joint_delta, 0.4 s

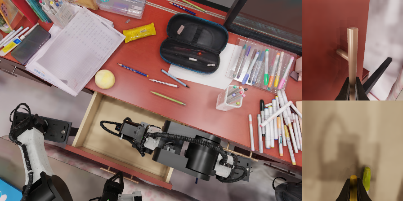R joints 81 119 41 -2 -1 0, 41 -32 47, 0 17 -98, 99 -15 -2, 11. L joints -130 145 86 -58 -37 -40, -124 21 68, 70 -10 -71, -70 11 -71, 9. Camera 28 -74 1027, 17 3 -99, 20 -98 0

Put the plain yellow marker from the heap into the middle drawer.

R510534502538517512489 L500500500500500500491
